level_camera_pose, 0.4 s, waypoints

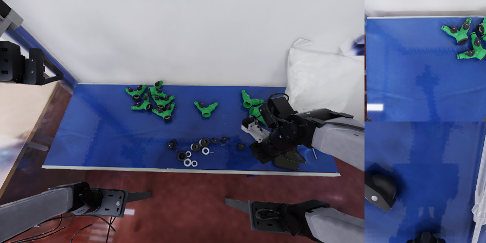R 253 528 118, 0 100 -1, 88 0 47, 20. L -344 245 243, 2 88 48, 100 1 -6, 92. Camera 548, -3 90 43, 100 4 0
R563632280500600499588500547020 L414561311502588548600501494092

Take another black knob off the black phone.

R562633280500600499589501545016
